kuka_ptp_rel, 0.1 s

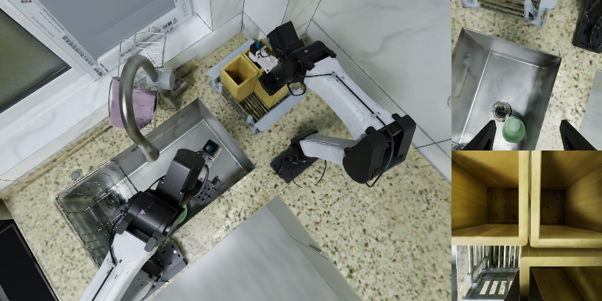R joints -10 67 53 -57 -4 -13, 247 -343 149, 34 1 -94, 5 -100 0, 7. L joints -67 80 73 -54 3 4, 127 -10 211, 14 -46 -87, -95 -30 0, 70. Camera 39 -16 822, 16 -12 -98, -61 -79 0

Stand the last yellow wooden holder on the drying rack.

R: PTP_REL {A1 0.00, A2 -0.06, A3 -0.01, A4 -0.06, A5 0.00, A6 0.00}
R: GRIP(0.0)
L: GRIP(70.1)
